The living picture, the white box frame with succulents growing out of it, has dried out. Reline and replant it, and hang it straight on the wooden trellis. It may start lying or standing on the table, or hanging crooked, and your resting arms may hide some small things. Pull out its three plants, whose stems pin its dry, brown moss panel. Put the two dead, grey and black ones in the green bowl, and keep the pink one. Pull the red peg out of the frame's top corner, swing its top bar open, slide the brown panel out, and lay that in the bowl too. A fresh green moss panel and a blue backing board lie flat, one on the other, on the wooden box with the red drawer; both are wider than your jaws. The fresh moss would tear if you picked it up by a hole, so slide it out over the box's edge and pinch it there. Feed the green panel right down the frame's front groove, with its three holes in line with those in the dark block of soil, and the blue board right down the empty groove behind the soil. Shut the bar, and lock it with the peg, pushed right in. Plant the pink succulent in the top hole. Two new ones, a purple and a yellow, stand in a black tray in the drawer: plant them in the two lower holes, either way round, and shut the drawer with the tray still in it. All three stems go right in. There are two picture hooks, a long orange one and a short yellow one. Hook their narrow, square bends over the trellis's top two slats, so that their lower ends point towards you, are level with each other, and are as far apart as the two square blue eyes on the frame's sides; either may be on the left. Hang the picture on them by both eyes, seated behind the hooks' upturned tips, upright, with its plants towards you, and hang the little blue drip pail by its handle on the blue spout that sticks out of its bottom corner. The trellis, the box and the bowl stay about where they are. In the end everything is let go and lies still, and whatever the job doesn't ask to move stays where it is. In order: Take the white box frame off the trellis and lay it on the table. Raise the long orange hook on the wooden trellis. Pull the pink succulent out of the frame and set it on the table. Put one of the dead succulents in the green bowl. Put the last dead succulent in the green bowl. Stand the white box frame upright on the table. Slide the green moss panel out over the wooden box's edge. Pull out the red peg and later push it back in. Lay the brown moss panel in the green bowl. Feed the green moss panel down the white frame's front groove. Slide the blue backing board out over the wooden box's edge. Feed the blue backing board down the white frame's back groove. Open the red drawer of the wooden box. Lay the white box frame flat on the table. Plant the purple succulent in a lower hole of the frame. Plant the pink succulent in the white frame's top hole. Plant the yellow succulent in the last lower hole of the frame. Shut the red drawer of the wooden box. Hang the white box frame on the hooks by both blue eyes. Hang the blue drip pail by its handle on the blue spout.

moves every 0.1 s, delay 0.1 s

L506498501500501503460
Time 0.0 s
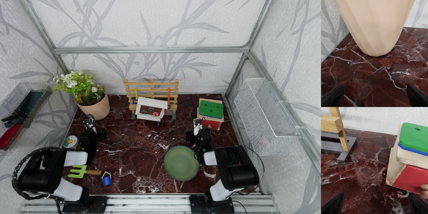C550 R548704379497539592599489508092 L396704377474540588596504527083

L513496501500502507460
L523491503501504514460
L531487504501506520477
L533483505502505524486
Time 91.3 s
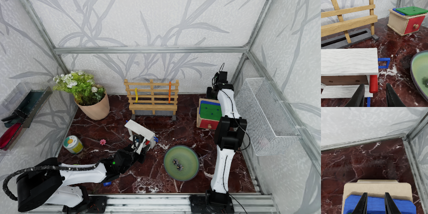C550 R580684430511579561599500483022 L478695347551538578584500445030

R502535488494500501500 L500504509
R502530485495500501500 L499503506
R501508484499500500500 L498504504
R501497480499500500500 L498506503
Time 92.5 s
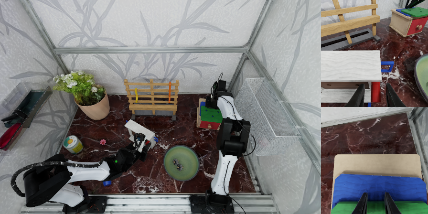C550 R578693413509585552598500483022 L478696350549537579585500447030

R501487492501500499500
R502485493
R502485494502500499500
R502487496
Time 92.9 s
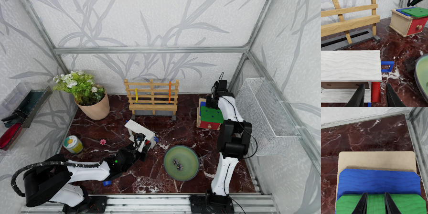C550 R578688412509584554598500483022 L478696350549537579585500447030

R502491495
R502493496500500499500
R502492495
R502490496501500499500
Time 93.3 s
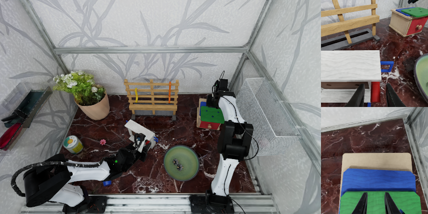C550 R578686412510583555598500483022 L478696350550537579585500447030

R502492496
R502495496
R502499497
R502502497
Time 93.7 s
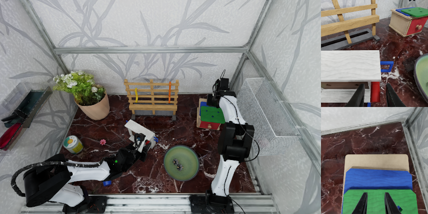C550 R578684411510582556598500483022 L478696350550537578584500447030

R502502497
R502501497
R502500498
R502500498
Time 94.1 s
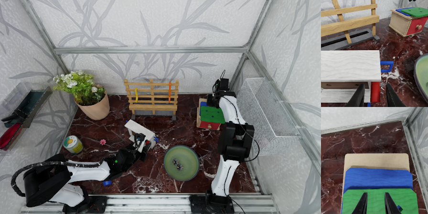C550 R578684411510583555598500483022 L478696350550537578584500447030

hold
hold
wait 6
R504502510 L500500500500500500471
R507504520 L500500500500500500471
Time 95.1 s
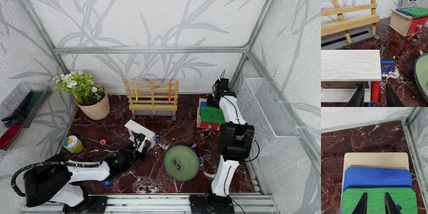C550 R578684411510583555599499483022 L478696350550537578584500446013

R509506534501501500500 L500500500500500500488
R511515545 L499500500500500501489
R511526538 L499500500500500501489
R509534527496501501500
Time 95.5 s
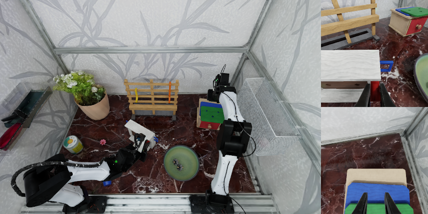C550 R580681423511579560599499483022 L478696350550537578584500446012

R508535518496501501500
R505533509497501501500 L497500494
R504531505 L495500489
R502528497498500501500 L491500484
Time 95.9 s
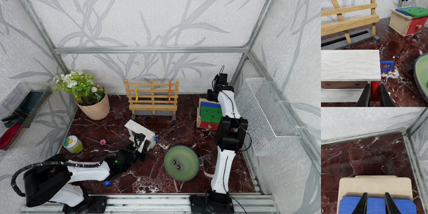C550 R581688425511581557598499483022 L478696349550537578584500446012

R501525490 L488500481
R500511487499500501500 L487500481
R499501484499500501500 L487499482
R497501482 L483499490
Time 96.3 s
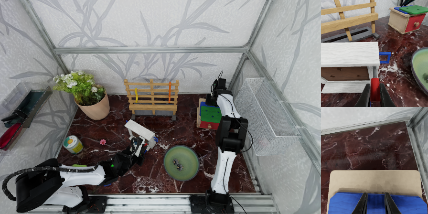C550 R580694419510584554599499483022 L474696343550537578584501446012

R495501482498500501500 L478498497
R496502484 L480496507
R497502489498500501500 L485494512
R498496493500500501500 L495494512
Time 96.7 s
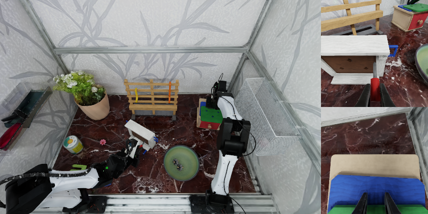C550 R579694414510585552599499483022 L467696345547538579586501449012

R498490496501500501500 L503495509501503499490
R498486496503500500500 L506494505501503498490
R498483497503500500500 L507493503501503498490
R499485498503500500500 L508489503502502497490
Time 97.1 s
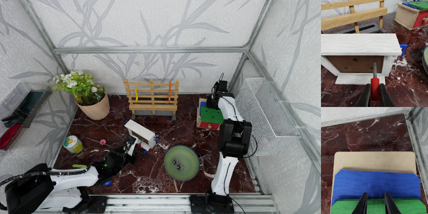C550 R579689412510584554599499483022 L466698346548540578585501447012

R500488499 L507488503503501497490
R500492499502500500500 L507488504503501497490
R499492499 L507488504503501497490
R499491500503500500500 L506488503503501497490
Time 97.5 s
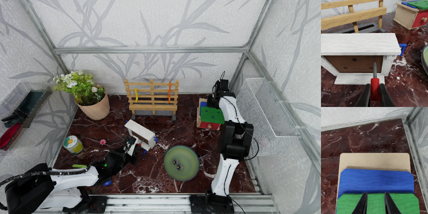C550 R579686412510583555599499483022 L467697346549539578585501447012

R499491500 L505490503502501497490
R499494500 L503493502
R500497501 L502496501
hold
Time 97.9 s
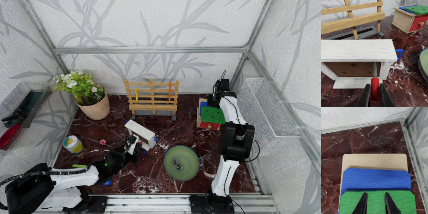C550 R579684411511582556599499483022 L468695347550537578584500446012

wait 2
R499500502
R500500502
R500500502
R500500502
R499499502
R500499502
hold
L500496500
L500491501501500500490
L500486501
L498485500
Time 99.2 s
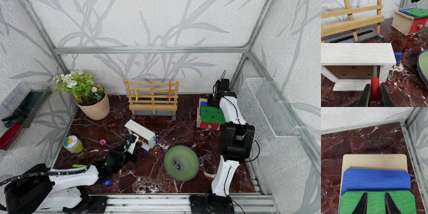C550 R579684411511582557599499483022 L468693347550536578584499446012

R491496497500497500500 L497481500
R483491493501495500500 L496477500
R473485487501492500500 L495476501
R462480483501488501500 L494478501
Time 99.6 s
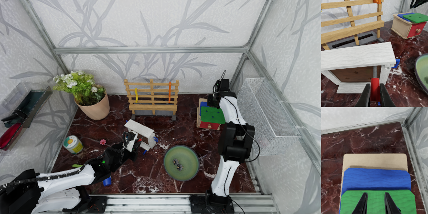C550 R577683410510582557599499484022 L467686348550535579584499446012

R455476482501486501500 L494480501
R467486485500489501500 L495488500
R468493482498489501500 L494486502
R466499479497488500500 L492483503
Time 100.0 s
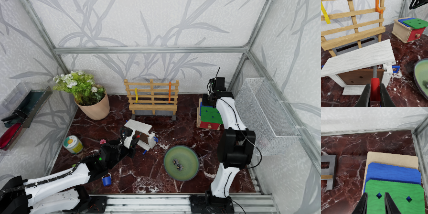C550 R565675406502579562600500496022 L466680349550536578584499446012

R459498476496486500500 L489476505
R466496481497488500500 L491480504
R465495481498488501500 L490482505
R465499479498488501500 L489484505
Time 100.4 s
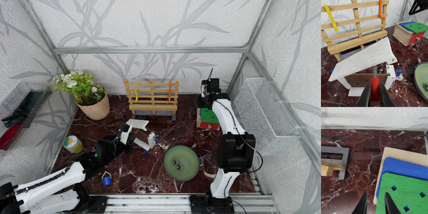C550 R555672403496578562600500507022 L463673350550536579585499447012

R458502475498486500500 L486480507
R465502481498488500500 L489483505
R465501482499488500500 L488485506
R465502482499487501500 L487487507
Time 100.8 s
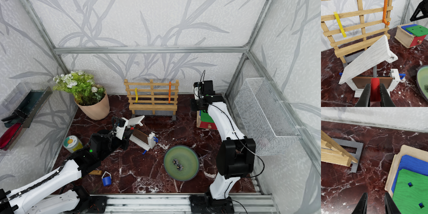C550 R544672397489579561598500518022 L459668353550536579585499447012

R459505478499486500500 L483483510
R466502483500488501500 L487486506
R466501484501488501500 L487489506
R466500484501488501500 L486490507499503501490
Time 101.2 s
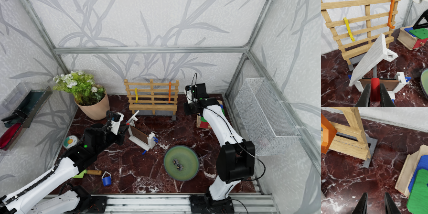C550 R533673392481579558595501530022 L454663357549536579585499447012

R459502481501486501500 L481487511
R465501485501488501500 L486490508
R466501485501488501500 L488494507500503502490
R466501484501488500500 L487498508499503502490
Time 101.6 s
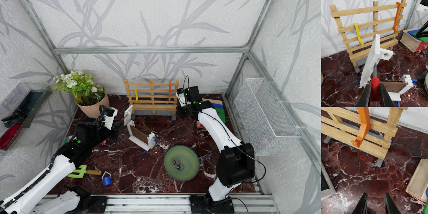C550 R522673387474578556591501542022 L447659361549535579585499447012

R459502481501486500500 L482498512499502502490
R466502484501488500500 L487499510
R467503484501488501500 L488502509498503501490
R467503483501488501500 L487503510498503501490
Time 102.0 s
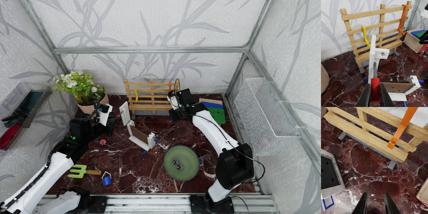C550 R511674382467578554585500552022 L441657365549535580585499448012

R460503480501486501500 L481503513
R466502483501488501500 L487503510
R467504484501488501500 L492504507499503501490
R467508484501488501500 L494505505499504501490
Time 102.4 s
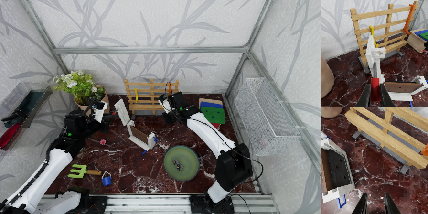C550 R501674378461577551579500561022 L436657368549536580586499448012

R460511481501486500500 L491506507499503501490
R467510484500489500500 L493505506
R467514485500489500500 L495505505
R467521486499489500500 L497504504
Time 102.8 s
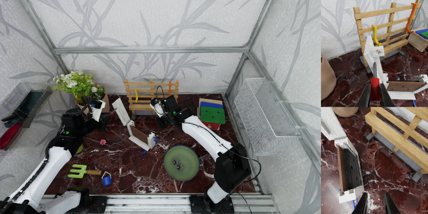C550 R491674373455575548572499569022 L433658370549536579585499447012

R461527483499487499500 L496504505
R469526487498489499500 L497504505
R469529487498489499500 L502502496
R469530487499489499500 L507500486
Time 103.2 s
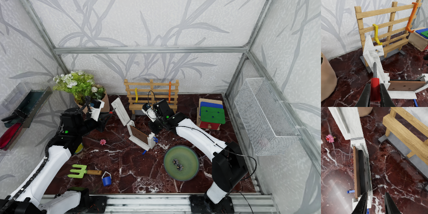C550 R481678369450574544565499576022 L432658370550536579585499447012

R474526489499491499500 L507500486
R476525489498492499500 L500504475
R482522493498494499500 L492513466497500499490
R484520494498494499500 L489520463495500499490
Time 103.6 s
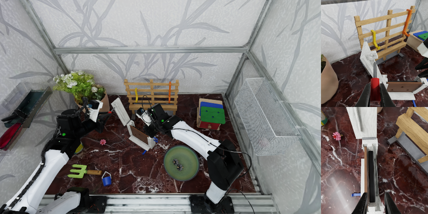C550 R474681366446574541559498581022 L431654363549532581585502447012

R485521493498494498500 L493524459496502498490
R487521493497495498500 L498528458497504498490
R489520494497495498500 L502533457497505497490
R492519495497496498500 L502532456498505497490
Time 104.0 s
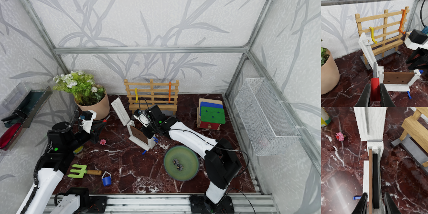C550 R472683365445573539556498583022 L428657350551527582585502447012

R494518495497497498500 L503529458499505497490
R495516495498497498500 L503528461498504497490
R495516495497497498500 L503528467497504497490
R496517495497497498500 L503527473495504497490
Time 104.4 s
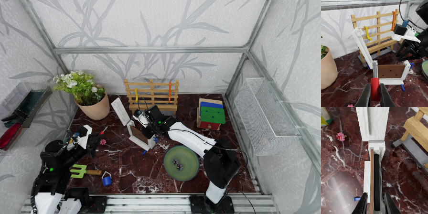C550 R471683365444573539556498583022 L428659338553519583584505446012

R496516496497498498500 L502529478494504497490
R496515496497498498500 L504526483493504497490
R498510497 L504524485494504498490
R499504498 L505522488494504498490
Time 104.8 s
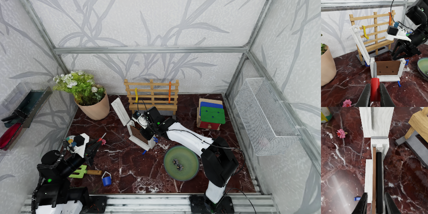C550 R470687364445575536554499584022 L427661333554518582583504445012

L503521489494503498490
L503521490494503498490
L503521490494503498490
L503521489495503499490
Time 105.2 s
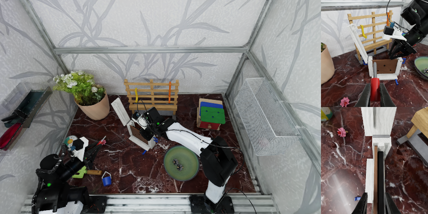C550 R470687364445575536554499584022 L427662331554517582583503445012

L504520492495503499490
L503519495494503499490
L503518498494503499490
L503517499494502499490
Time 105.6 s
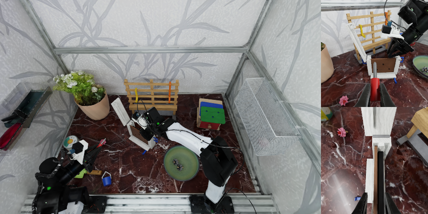C550 R470687364445575536554499584022 L427663329555517582583503444012

L503516499494502499490
L503516499494502499490
L502513500495501499490
L502508499497501499490
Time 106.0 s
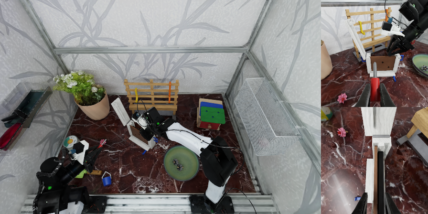C550 R470687364445575536554499584022 L427667329555520581582500443012

L501504500
L500501500
hold
hold
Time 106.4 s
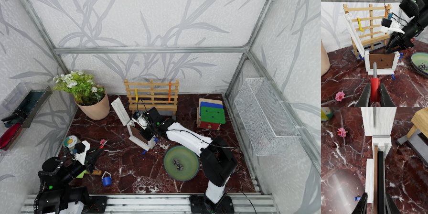C550 R470687364445575536554499584022 L428667329556520580582500443012

hold
R495506503
R491511505501502500500
R489513506
R488514508
R489512510501503501500
R491510511501503502500
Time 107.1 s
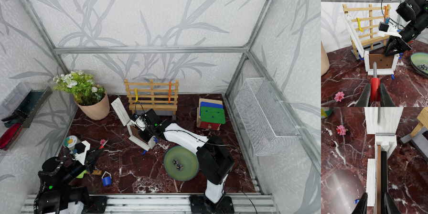C550 R467692364446576535554499584022 L428667328556520580582500443012

R491507511502503502500
R491504510502502502500
R491504510502502502500
R490504510502502502500
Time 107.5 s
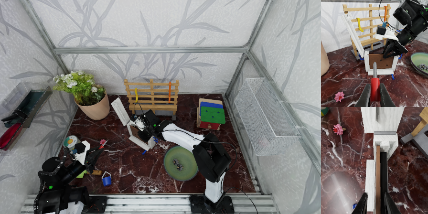C550 R466695365446576535554499584022 L428667328556520580582500443012

R490504510502502502500
R491500509502502502500
R492497508502502502500
R493495508502502503500
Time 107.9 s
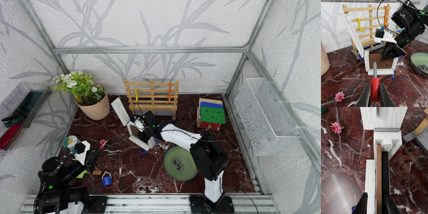C550 R465697366446577535554499584022 L428667328556520580582500443012

R493495509502503503500
R493495508502502503500
R494495508502502502500
R495496507502502502500
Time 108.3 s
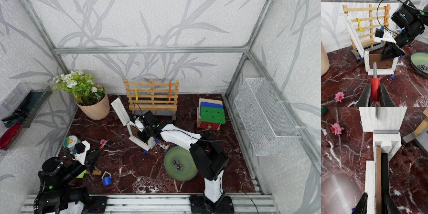C550 R465697366446576536554499584022 L428667328556520580582500443012

R496496505
R498497503
R499498501
hold
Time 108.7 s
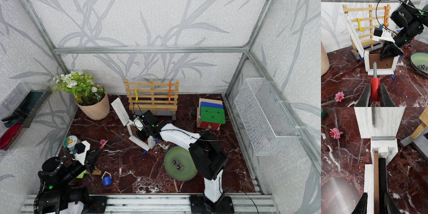C550 R464695368445575538556499583022 L428667328556520580582500443012

hold
hold
hold
R501501500500500500478
R501501500500500500478
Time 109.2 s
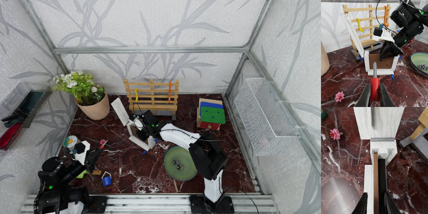C550 R464695368445574538556499583007 L428667328556520580582500443012

R501501500500500499492
R501501499500500499495
R500501499500500500495
R500501499500500500495
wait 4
R502495498499500499495
R504489497498500498495
R504477497498500498495
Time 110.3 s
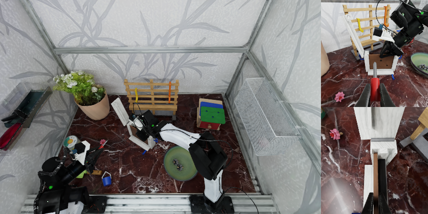C550 R464695368446575538556499583006 L428667328556520580582500443012

R503467497
R503460497
R504456496
R504452496
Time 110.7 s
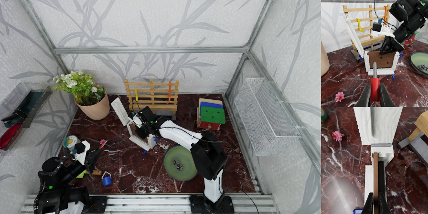C550 R464688368448577536556499583006 L428667328556520580582500443012

R504449495
R504446495
R504445495
R504444495
